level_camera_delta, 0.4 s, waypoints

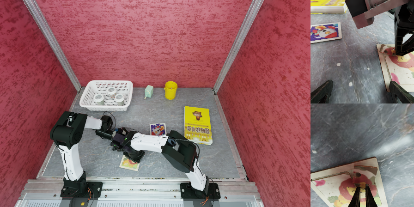R -108 849 276, -2 100 1, 88 2 -47, 7. L -168 851 378, 89 40 -20, -22 0 -98, 92. Camera 866, 1 78 63, 100 -1 0

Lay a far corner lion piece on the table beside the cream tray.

R504486497499499497493 L496511500503501505501
